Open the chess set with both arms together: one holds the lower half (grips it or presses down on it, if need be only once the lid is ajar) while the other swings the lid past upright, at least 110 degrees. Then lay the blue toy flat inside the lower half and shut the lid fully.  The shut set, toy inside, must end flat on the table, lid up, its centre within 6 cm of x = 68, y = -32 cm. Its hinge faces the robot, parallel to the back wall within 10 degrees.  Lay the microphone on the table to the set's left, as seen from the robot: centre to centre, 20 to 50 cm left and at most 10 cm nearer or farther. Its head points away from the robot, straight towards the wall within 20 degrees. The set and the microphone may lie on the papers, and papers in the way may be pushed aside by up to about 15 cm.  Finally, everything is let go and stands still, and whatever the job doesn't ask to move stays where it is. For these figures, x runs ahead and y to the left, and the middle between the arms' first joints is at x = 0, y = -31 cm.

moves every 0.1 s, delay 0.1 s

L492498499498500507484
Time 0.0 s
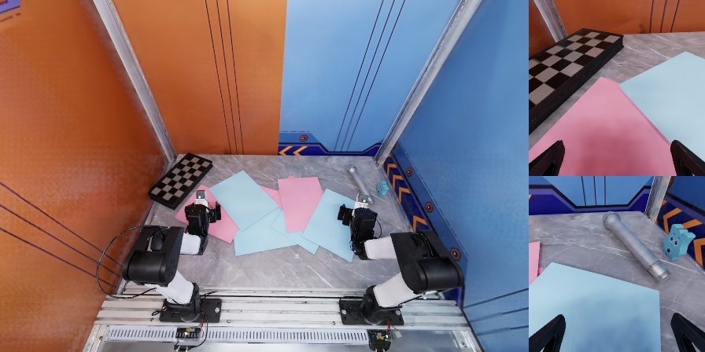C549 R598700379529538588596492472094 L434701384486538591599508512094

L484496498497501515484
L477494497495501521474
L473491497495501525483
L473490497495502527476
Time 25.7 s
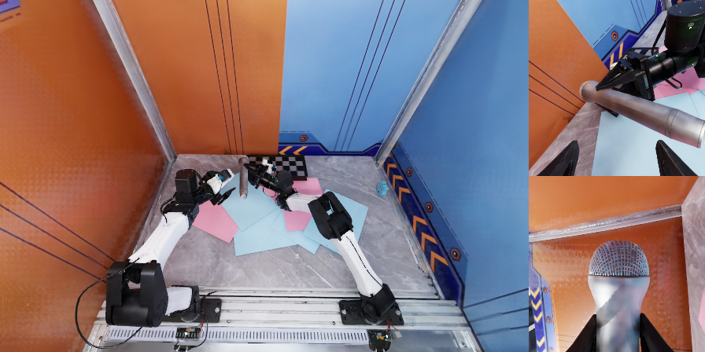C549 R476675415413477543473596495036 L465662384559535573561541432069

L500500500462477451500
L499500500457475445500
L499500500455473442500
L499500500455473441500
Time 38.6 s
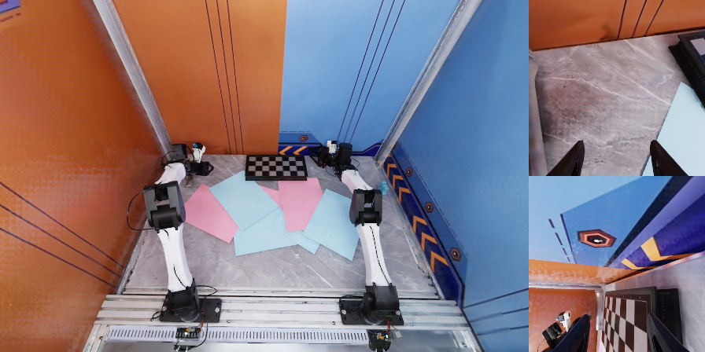C549 R558696462426518565528596505051 L430700437538566565592479468060

R482539500493502501500 L530462511514497473500
R490534501493503501500 L530467509512499472500
R496529502493503501500 L531472507510500472500
R500523502495503502500 L532476506508502472500
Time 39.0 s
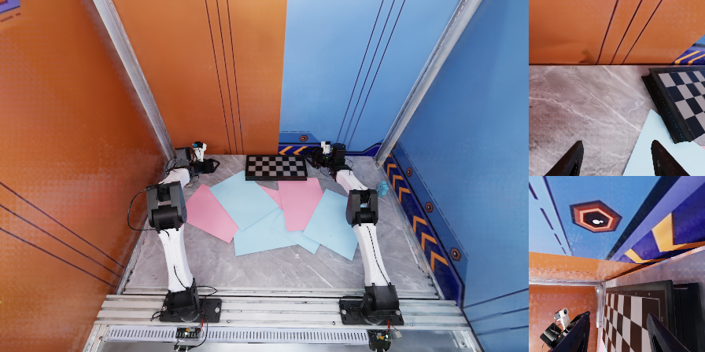C549 R552697462425519563528596505051 L438695441549548573586459469061

R502517501496503503500 L533480506506504472500
R502512498501502506500 L533488505504506472500
R503505496506501508500 L533500504501507472500
R503490493513500509500 L533509502498509473500
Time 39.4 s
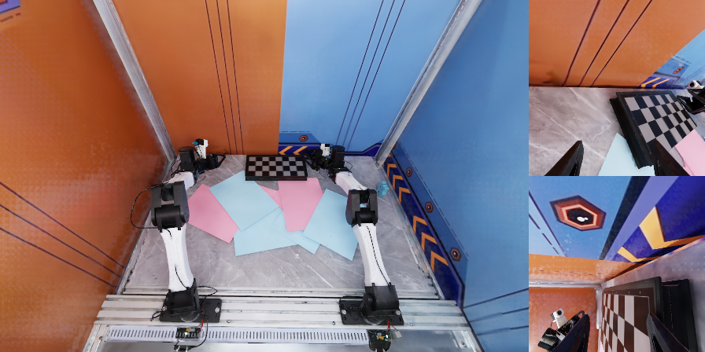C549 R552700461425517564526597504051 L447689444561528574572442462061

R502485490516498508500 L533510501496511473500
R499481487518497504500 L534507501496513474500
R498477486520497499500 L533501503497514475500
R498479490516497498500 L523492502500510483500
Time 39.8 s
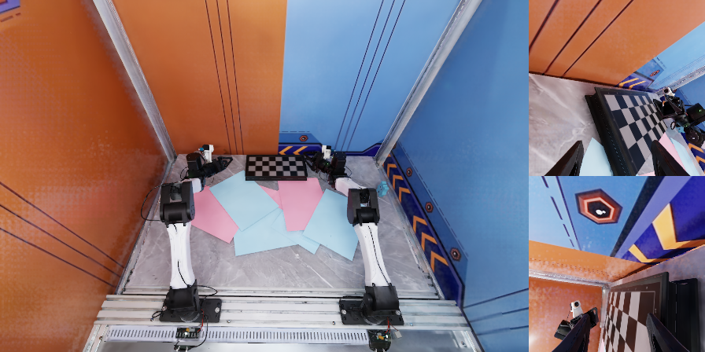C549 R552699458424505565521596517050 L456695445574514566551424460061

R498477491517498497500 L520493502500508486500
R499476492517499496500 L517495502500507489500
R499478491516499496500 L516499504501506490500
R500480494514500496500 L514505502499504492500
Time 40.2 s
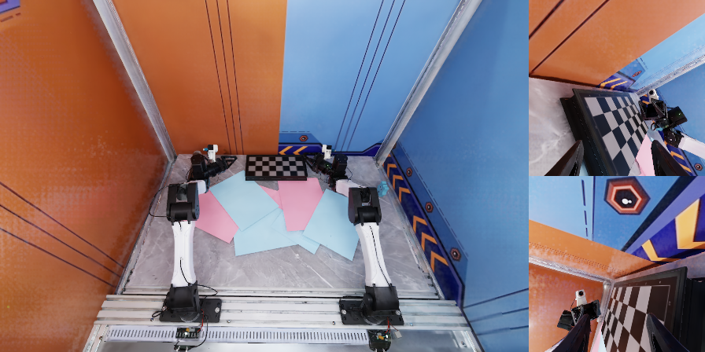C549 R551696455422500563523593528050 L462695447580503559536418456061

R500482495512501497500 L512507501498503495500
R500485496510501497500 L509506501499501497500
R500488496509501497500 L506504503
R500488497509502497500 L505505503
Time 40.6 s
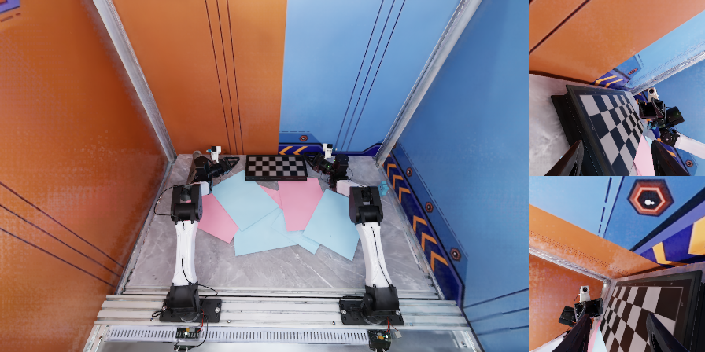C549 R551693453422498562526589536050 L466697447582500557531416456061

R500489497508502498500 L506508504
R501488498508502498500 L506510504
R501489499507502499500 L505508503
R501490500506502499500 L503506502
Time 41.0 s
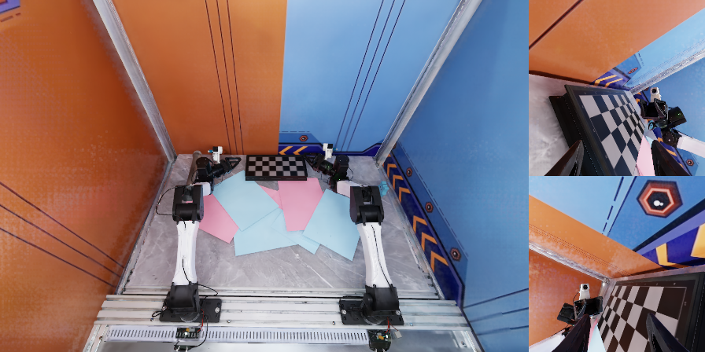C549 R551692452422497562529587540050 L467699448583500556530416455061

R501491500504502500500 L501503501
R501491501504501500500 L501502501
R501492501503501500500 L501502501
R501492501503501500500 L501502501
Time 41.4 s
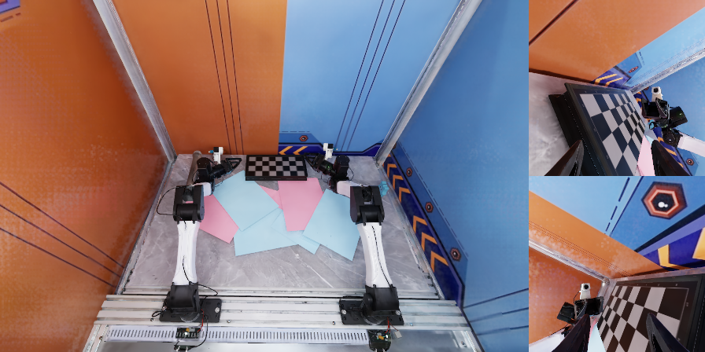C549 R551692451422496562529586542050 L468699448583500556530416455061

R501494501 L500502501
R501495501 L500503501
R501498501 L500503501
L500504501
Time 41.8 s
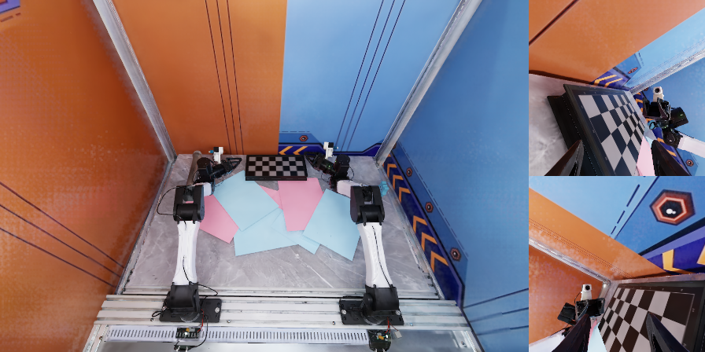C549 R551690451422495563530585544050 L468699448583499556530416455061

R500502501 L500503500
R500502501
R500502501
R500502501
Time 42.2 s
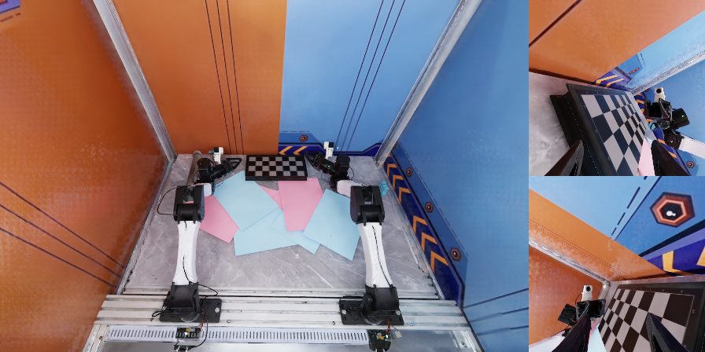C549 R551690452422494563530585544050 L468700448582499557530415456061

R500502500
R500502500
R500502500
R500502500
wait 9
R506505504492501499500
R513508508485503497500
R518508512480503496500
R521502514479504495500
R526498514478504494500
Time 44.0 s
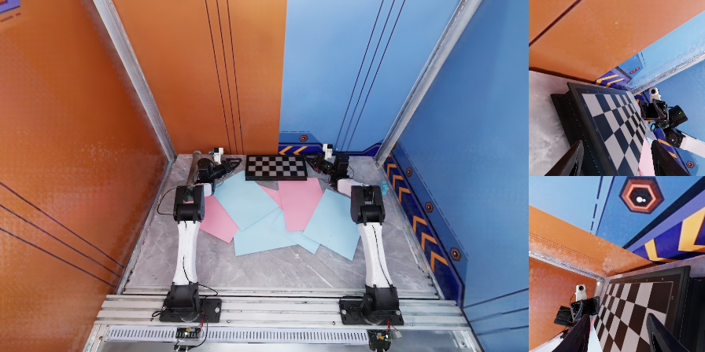C549 R553695453423506564532590530050 L468700448582500557530415456061

R527501512477504494500
R523510510477504496500
R519523509476503497500
R512546507480502501500
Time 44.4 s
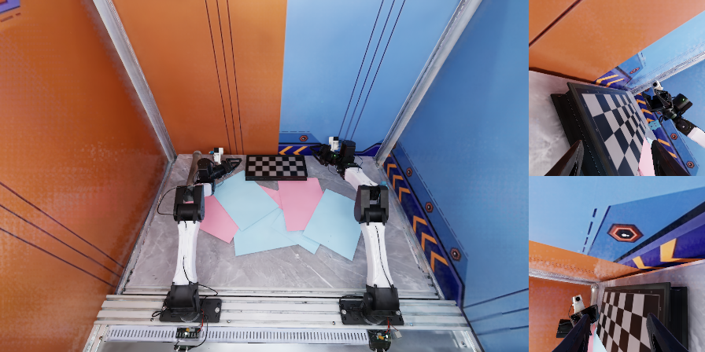C549 R560687459427519566538591515050 L468700448582500557530415456061

R506571504482502505500
R504577499482501505500
R501572500486501507500
R500557503492501508500
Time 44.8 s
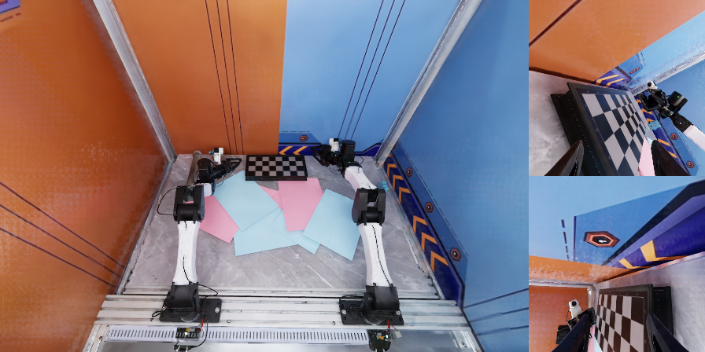C549 R562697461428525564536593504050 L468700448582500557530415456061

R493537504496501507500
R486524504498500505500
R481513503499500504500
R480507503
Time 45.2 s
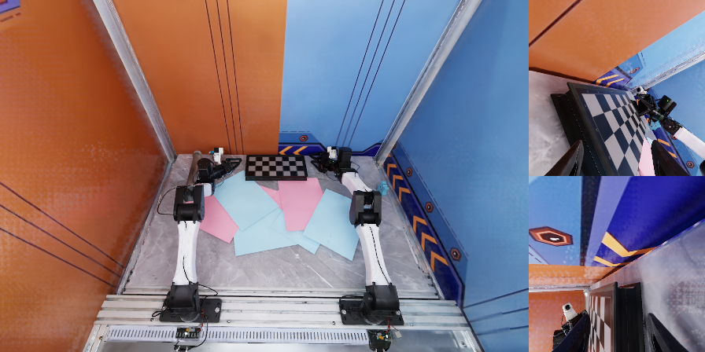C549 R562706462428525564531595498050 L468700448582500557530415456061

R481510501
R484512501
R489513501
R492512502
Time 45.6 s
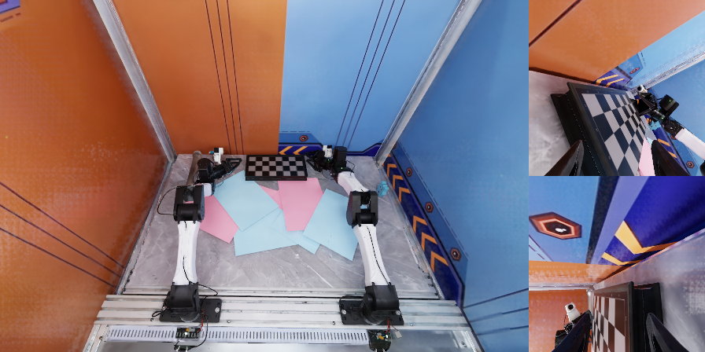C549 R556704462427524564531595500050 L468700448582500557530415456061

R494514501
R492513501499501503500
R491513500499500503500
R489512500499500503500
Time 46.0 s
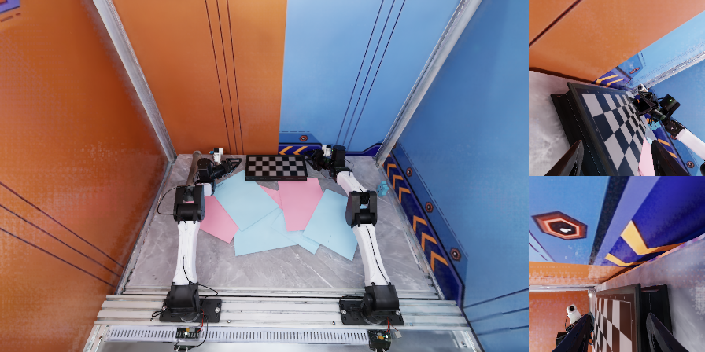C549 R554703463427523565530595500050 L468700448582500557530415456061

R491515499498500503500
R493515499498500502500
R493515498
R493515498
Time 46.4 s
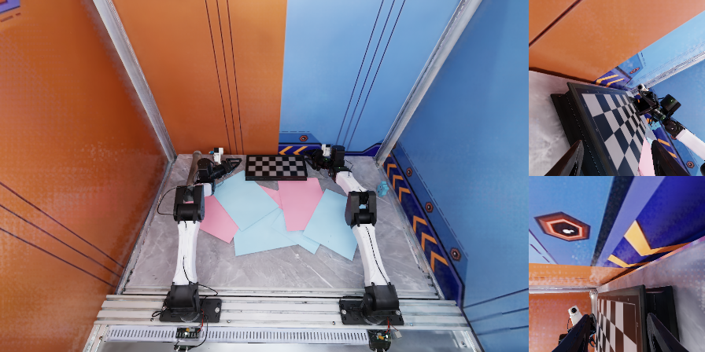C549 R554703463428522566529596499050 L468700448582500557530415456061

R493516498
R494515498
R495515498
R495514498
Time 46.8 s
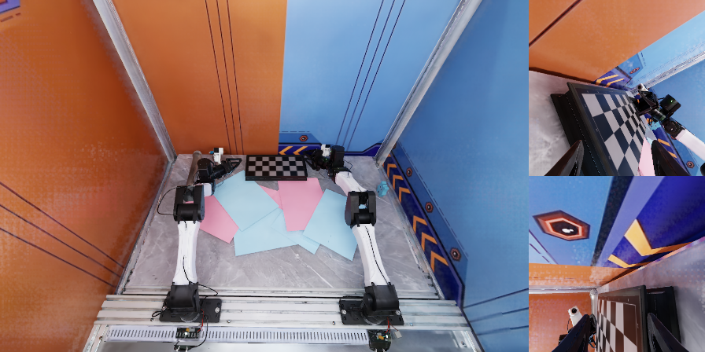C549 R553703463428521566528596500050 L468700448582500557530415456061

R497513498
R498512497497499501500
R498509497497499500500
R498506497
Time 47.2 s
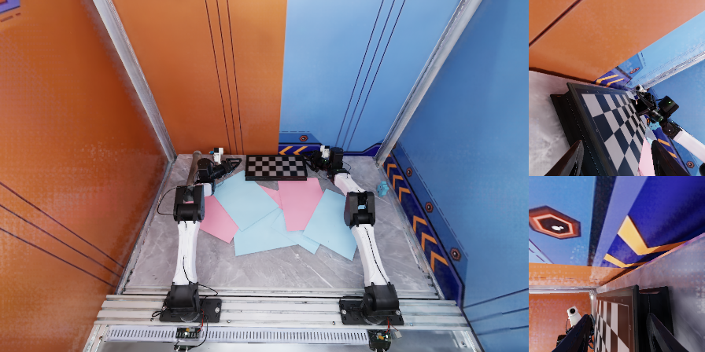C549 R553706463428521566528596500050 L468700448582500557530415456061

R498502498
R499502498
R498502498
R499502498
R498502498
R499501499
hold
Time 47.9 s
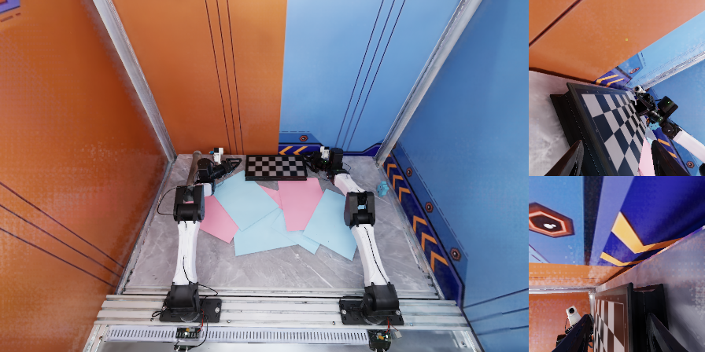C549 R552706463428522566528596499050 L468700448582500557530415456061

hold
R497497499
R496493500
R496485500503499502500
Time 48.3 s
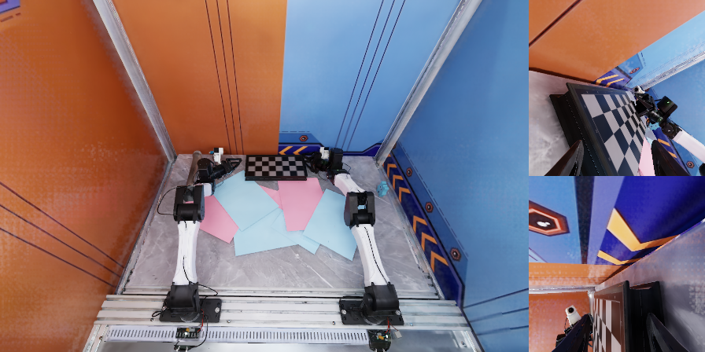C549 R552707463427523565528596497050 L468700448582500557530415456061

R496478500504499503500
R497473497509499506500
R498468494514498508500
R498458492520497509500
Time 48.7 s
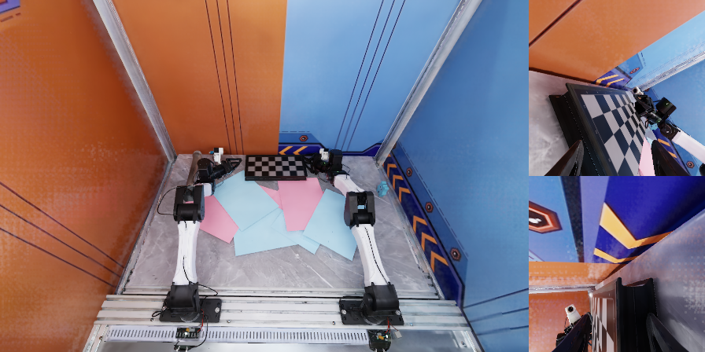C549 R552709462427521565526597498050 L468700448582500557530415456061

R499454490523496508500
R499453488524496504500
R498451486525496499500
R498450485526496496500
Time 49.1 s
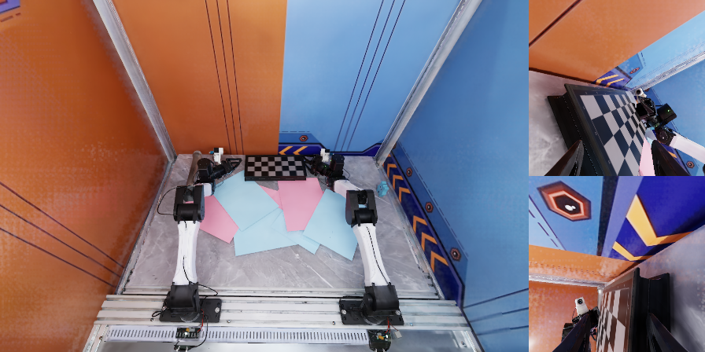C549 R552705459425507565521597513050 L468700448582500557530415456061

R498447484528496493500
R498446485528498492500
R498445486527500492500
R499446492523500495500
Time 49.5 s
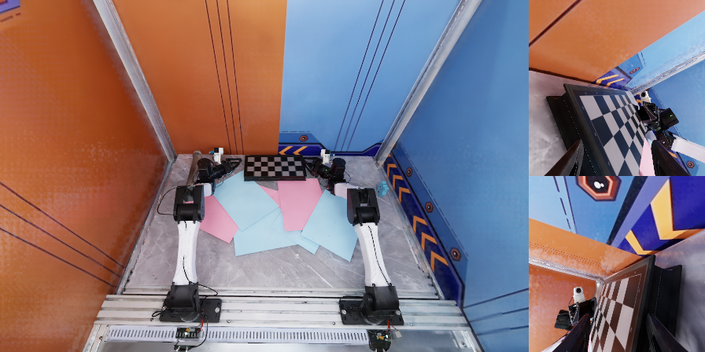C549 R551704453423503563526593527050 L468700448582500557530415456061

R500447498520501497500
R500448501517501499500
R501448501516501499500
R501448502515501500500
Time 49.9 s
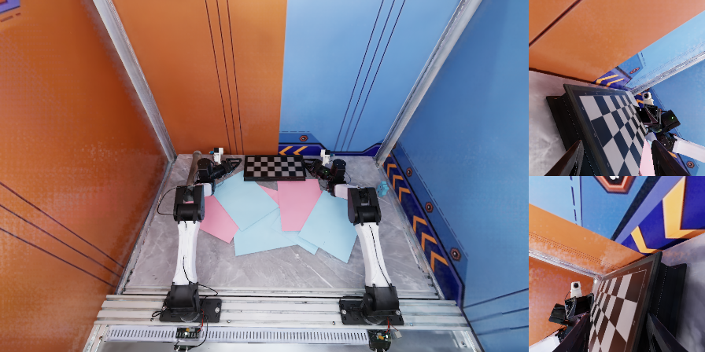C549 R551704452423503563529590532050 L468700448582500557530415456061

R501448502515501500500
R501449502514501500500
R501451502514501500500
R502457502513501500500
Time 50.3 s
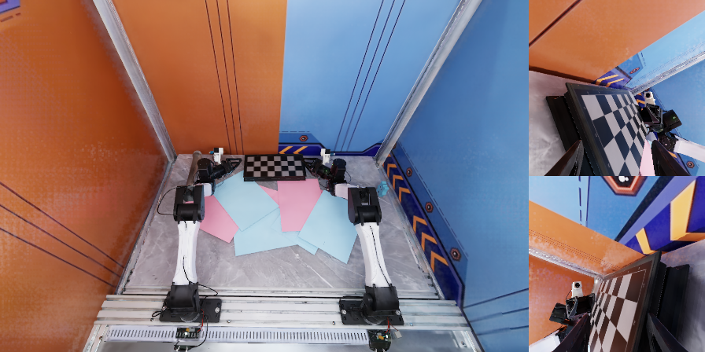C549 R550700452422501563530589535050 L468700448582500557530415456061

R503469502510501501500
R505486503505501501500
R505501503
R505506503
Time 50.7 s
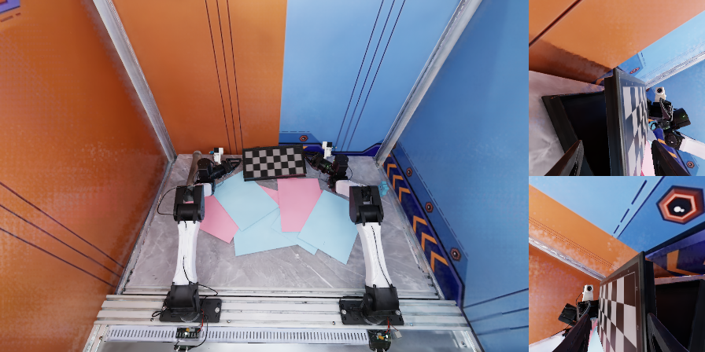C549 R549689451422494562530584545050 L468700448582500557530415456061

R504507503
R503507503
R502507503
R501508502
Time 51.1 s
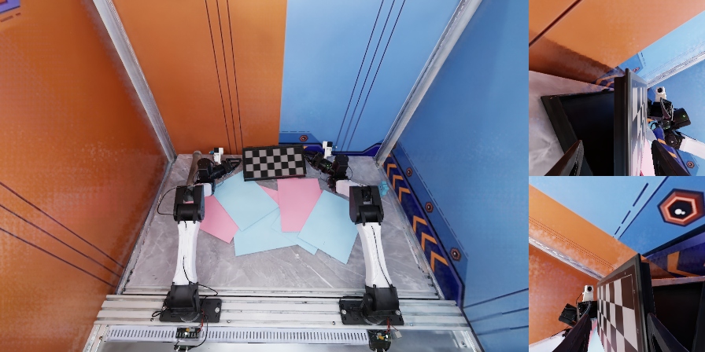C549 R550688452422493562530584546050 L468700448582500557530415456061

R500511501497500500500
R500513500496500500500
R500513500496500500500
R500512500496500500500
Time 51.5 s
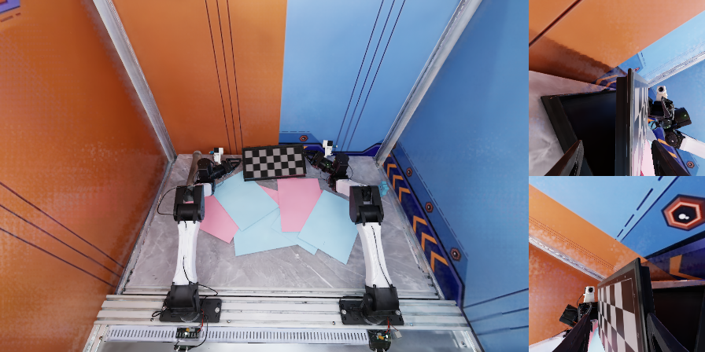C549 R550687452422493562530584546050 L468700448582500557530415456061

R500511500
R500510500
R500509500
R500507500
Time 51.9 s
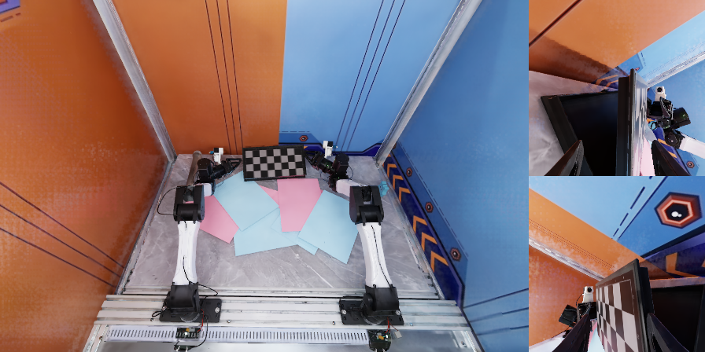C549 R550689452422494563530585544050 L468700448582500557530415456061

R500504500
hold
hold
hold
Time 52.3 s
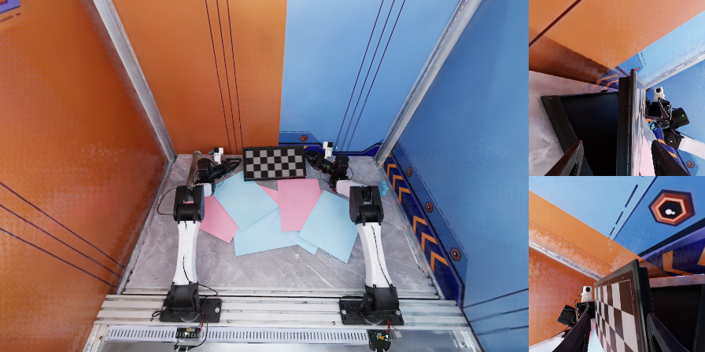C549 R551690452423495563530585544050 L468700448582500557530415456061

hold
L509499501502499500500
L518498502505497500500
L526498503505497500500
L531499503504497500500
L529500504503498501495
L524500504503498501495
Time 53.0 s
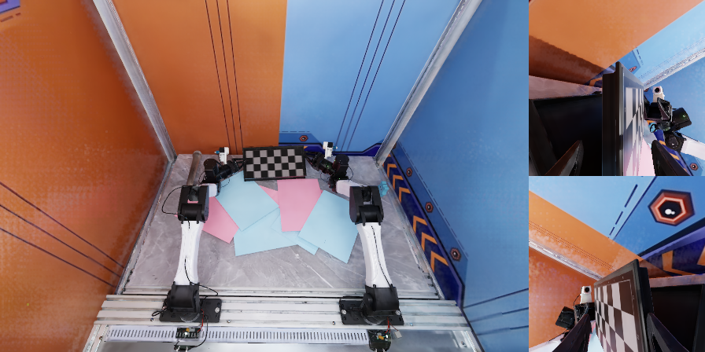C549 R551690452423495563530585544050 L477699448582498557530417453060

L511501505503498501495
L501500505502497500495
L496499504503498500495
L496498503504499501495
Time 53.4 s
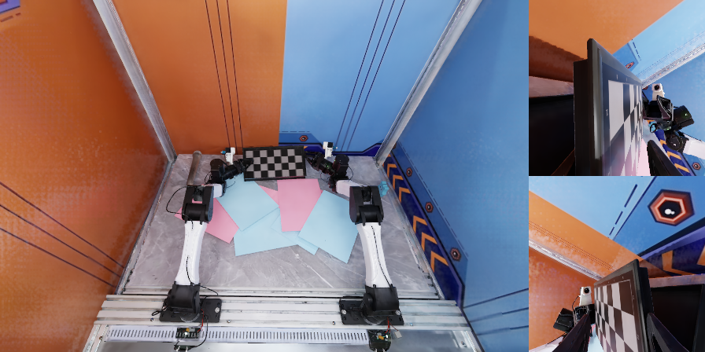C549 R551690452423495563530585544050 L483699447583498556530418451053

R506503504499499500500 L496497502506500501495
R512506508497498500500 L497496501507501502495
R518508512495497500500 L497495500508502502495
R520514513492496499500 L497494499509502502495
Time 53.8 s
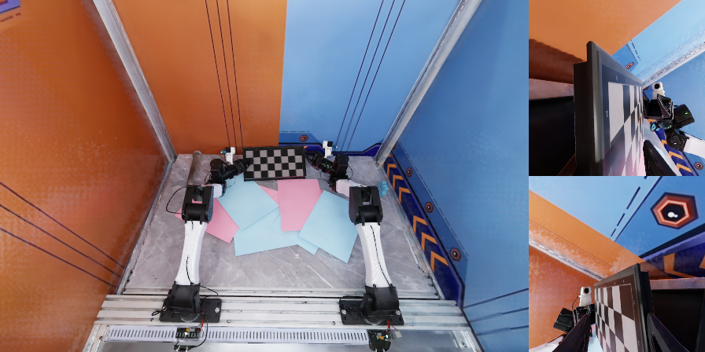C549 R551689454422494562529584546050 L483699447583497556531419450046

R525520513490496499495 L497495500507501501495
R526528513487497499495 L496497502504500500495
R518537507479500499495 L496498504502498499495
R511542501473503499495 L496500506499497498495
